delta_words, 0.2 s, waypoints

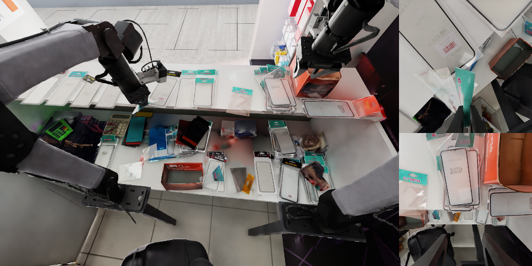R 269 320 384, 1 97 25, 99 2 -13, 44. L -214 416 395, 5 99 16, 58 10 -81, 9. Camera 474, -5 84 53, 100 6 0

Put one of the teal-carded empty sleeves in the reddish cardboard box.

R left 19 down 16 away 11 tipaway 2 cw 2 tipright 1 close 1 L right 10 down 1 near 15 tipaway 4 cw 3 close 9
